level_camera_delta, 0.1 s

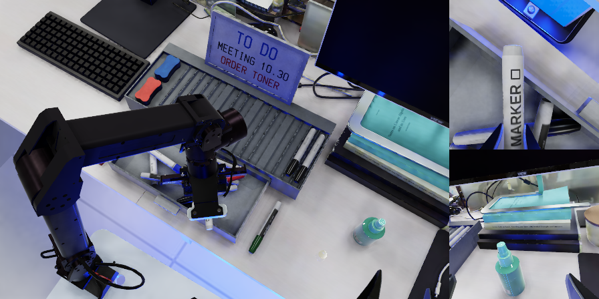R 305 702 79, 30 8 95, 94 17 -31, 88. L -39 797 271, 4 96 -29, -99 0 -11, 15. Camera 867, 0 90 43, 100 0 0

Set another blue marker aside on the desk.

R500500500500500500500 L500468499500496500485
